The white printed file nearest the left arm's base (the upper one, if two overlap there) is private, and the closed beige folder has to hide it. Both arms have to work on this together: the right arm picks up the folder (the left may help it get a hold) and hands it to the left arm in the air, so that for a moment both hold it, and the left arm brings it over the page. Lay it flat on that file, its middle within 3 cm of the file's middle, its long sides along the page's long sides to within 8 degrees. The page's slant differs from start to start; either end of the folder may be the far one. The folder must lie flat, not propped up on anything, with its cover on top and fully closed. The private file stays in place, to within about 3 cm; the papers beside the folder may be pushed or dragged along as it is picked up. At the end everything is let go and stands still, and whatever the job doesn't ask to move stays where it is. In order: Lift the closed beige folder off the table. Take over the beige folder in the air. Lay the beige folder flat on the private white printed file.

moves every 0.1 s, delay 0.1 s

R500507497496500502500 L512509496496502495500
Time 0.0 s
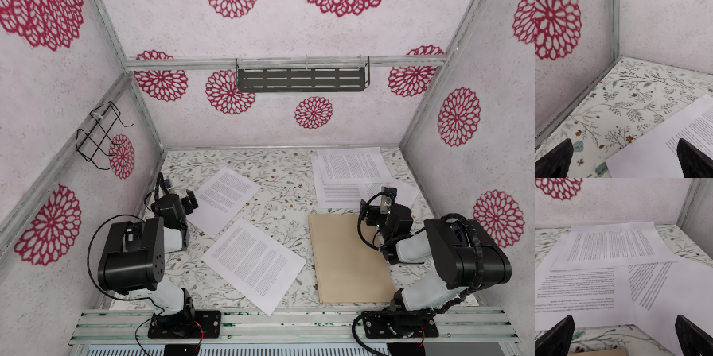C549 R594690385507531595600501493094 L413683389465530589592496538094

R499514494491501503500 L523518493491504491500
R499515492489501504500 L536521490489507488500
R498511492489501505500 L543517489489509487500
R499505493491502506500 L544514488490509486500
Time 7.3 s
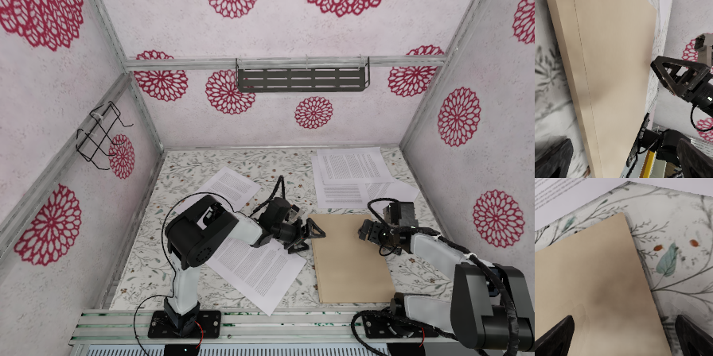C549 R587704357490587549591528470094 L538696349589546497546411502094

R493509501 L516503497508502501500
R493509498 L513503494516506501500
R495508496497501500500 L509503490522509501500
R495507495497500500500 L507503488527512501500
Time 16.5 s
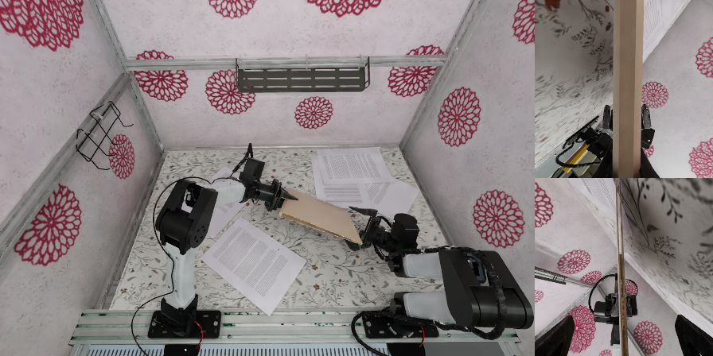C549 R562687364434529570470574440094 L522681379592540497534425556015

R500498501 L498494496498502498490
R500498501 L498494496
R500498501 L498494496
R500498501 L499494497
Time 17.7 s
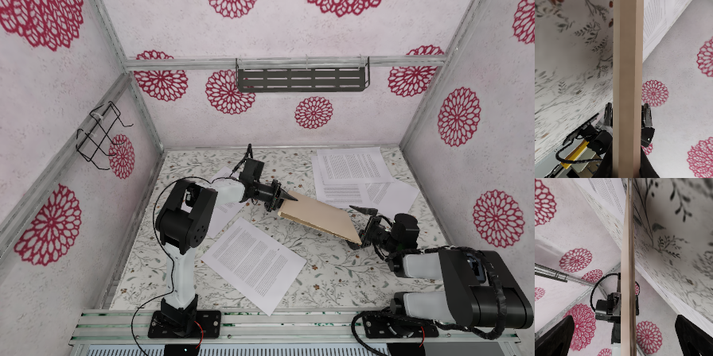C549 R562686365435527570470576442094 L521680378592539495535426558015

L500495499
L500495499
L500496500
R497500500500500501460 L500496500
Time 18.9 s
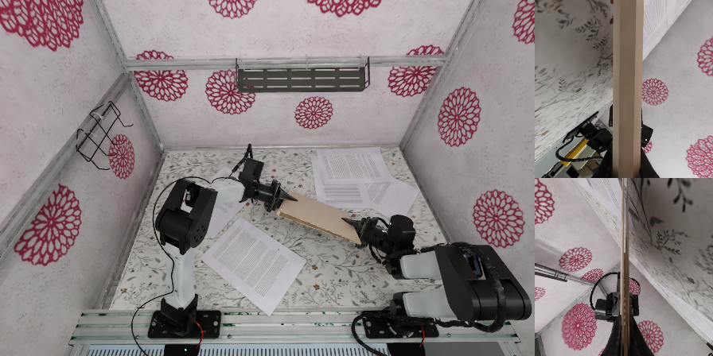C549 R559686365434526571468575442006 L521680378592539494535426558015

R500498501500501501494 L501496500
R501498501 L501496500
R501498502 L501496500
R501498501 L500496500
R501498501 L501496500
R501498501 L501496500
R501498501 L500496500
R501498501 L500496500
R501498501 L501496500
R501498501 L500496500
R501498501 L501496500
R501498501 L501496500
L499497498501501500540
R500499500499500501495 L498498496501501500540
R499494501 L485495494500502501540
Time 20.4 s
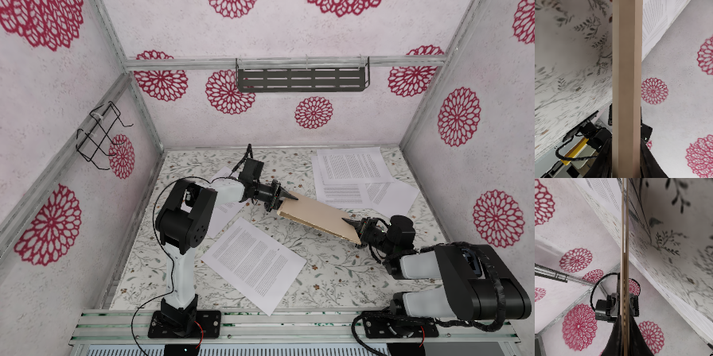C549 R559687365435527571468575442006 L521680378592538493534426558038

R497489501500498501495 L472495493499501502540
R499478503503499501495 L461493499500499503536
R500467507506500501495 L458491503501498503517
R500466509508500501495 L468496501501499504500
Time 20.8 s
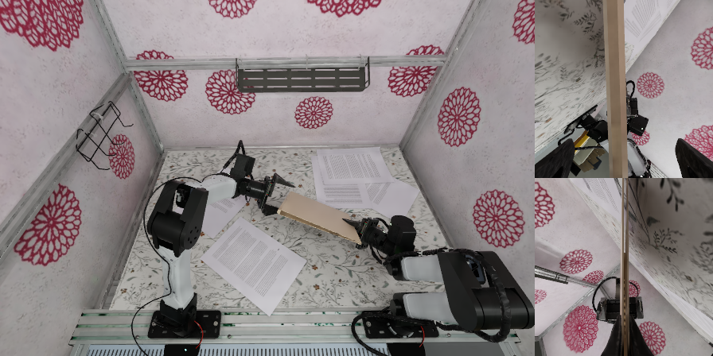C549 R559685364435527571467574442006 L514674378593535494532424557092

R504463517513506499495 L475497504506495504500
R508465521516511497495 L478498507511490505500
R513466527516518495495 L474495511515485505500
R516460532519522494495 L469494518517480506500
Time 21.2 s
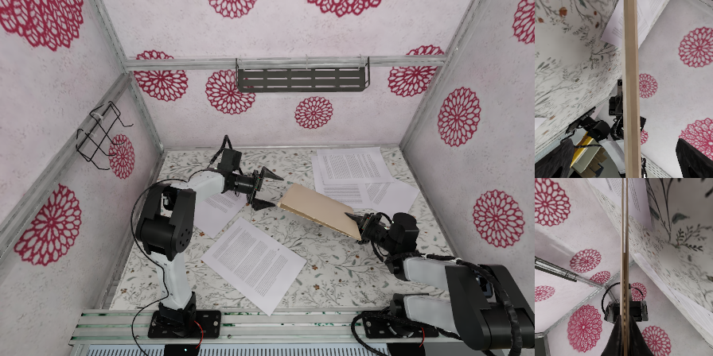C549 R561681367441524577465578448006 L505668380594534501529420552093

R520459534519526493495 L470494525517477507500
R523458536519528492495 L473495528517476507500
R526461533518530492495 L480496529517475507500
R529464530518531492495 L485497530518474507500
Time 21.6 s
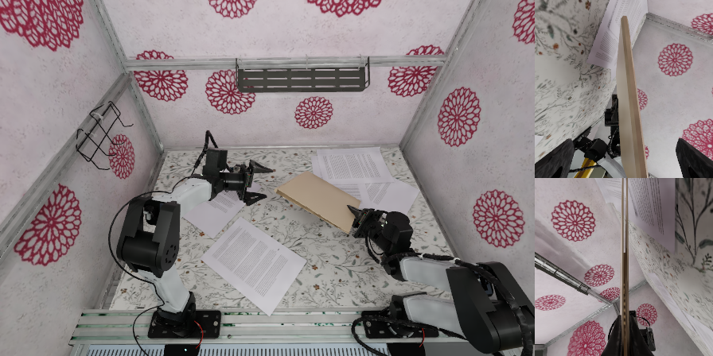C549 R564678373460523589462584462006 L498661385591533523522411541093

R531467524517532492495 L494497530519473506500
R533467520517532492495 L502497529520473506500
R533465515517532492495 L517499524520473505500
R533465512517532492495 L526500521521472504500
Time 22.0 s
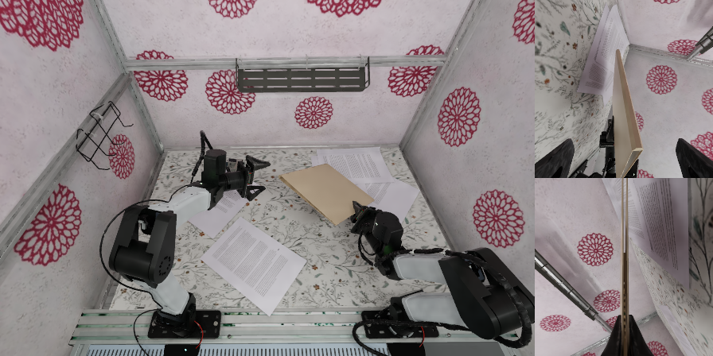C549 R571679377488522597464590475006 L498658390584530545519406528093

R530467509516530493495 L531503516520472503500
R528468508514528494495 L530504514518473503500
R524468507514525495495 L524508515516474502500
R520469506513522496495 L522516512513476503500
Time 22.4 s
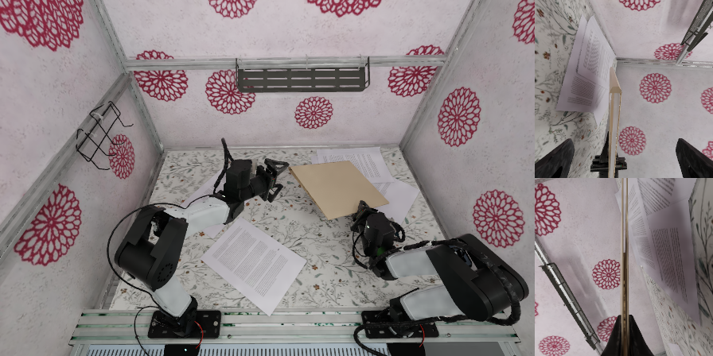C549 R578679378514518597469594487006 L513656388576522561518402513093

R516472505512520497495 L521520508511477503500
R514475504511518497495 L524521503511478504500
R511476505510515498495 L515517504509481503500
R509478505509512499495 L511514506509483503500
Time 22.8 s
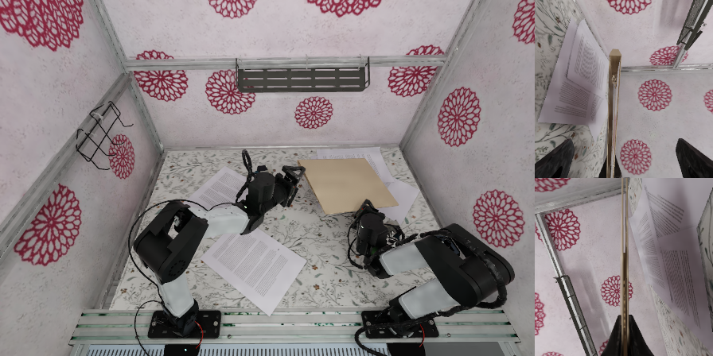C549 R582678378531513594474596495006 L526660386569517570518402506093

R506480505508509499495 L509509507509485503500
R503482505507508499495 L510507507510486503500
R501484505506506499495 L511506504509488503500
R501484505505505499495 L509506503508489502500
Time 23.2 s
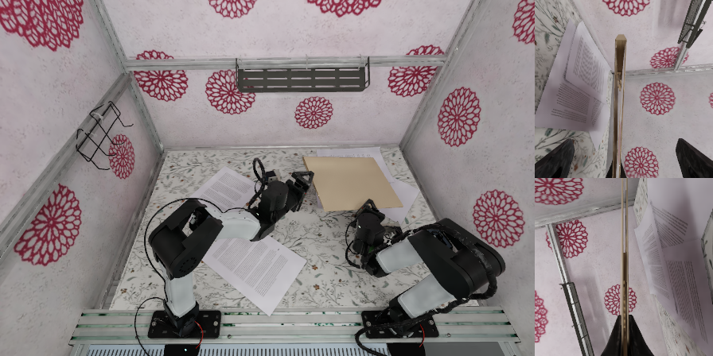C549 R584678378538511592476597499006 L532662385565514575519402502093

R501484505505504500495 L504506505507489502500
R499487506504503499495 L500508506504491502500
R498490506503501499495 L498511505502493503500
R497493506502500498495 L497514504500495503500
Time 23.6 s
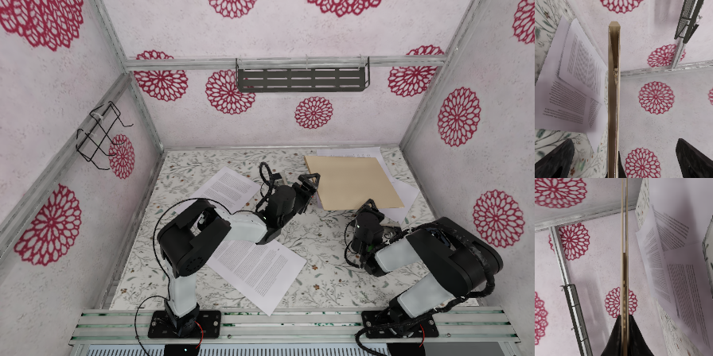C549 R584678378541510591477597499006 L535662383564512576519402499093

R496493505501499498495 L498516503498496504500
R495494505501499498495 L499519501497498504500
R496493505 L499519501497498504500
R496493505 L499517502498497503500
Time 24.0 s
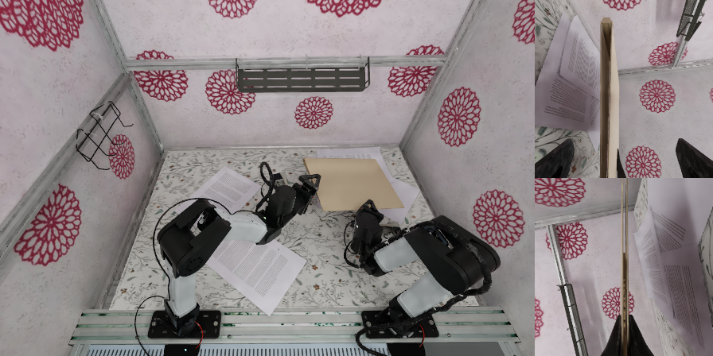C549 R584679378541511591479598498006 L536663383565513575520402499093

R496493505 L498516502499496503500
R496492505 L497515503499495503500
R496491505 L497515504499494503500
R497490505 L496515504499494503500
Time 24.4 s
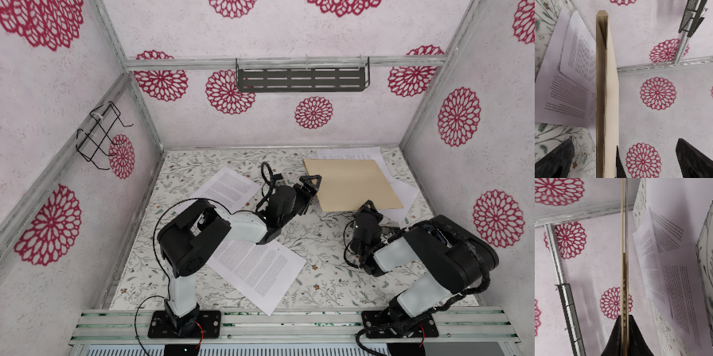C549 R584680378541512591480598497006 L536664382566513574520402500093

R497490505 L496515504499494503500
R497490505 L496515505499494503500
R497490505 L496515505499494503500
R497490505 L496515504499494503500
R497490505 L496515504499494503500
R497491504 L496515505499494503500
R498494503 L495515505499494503500
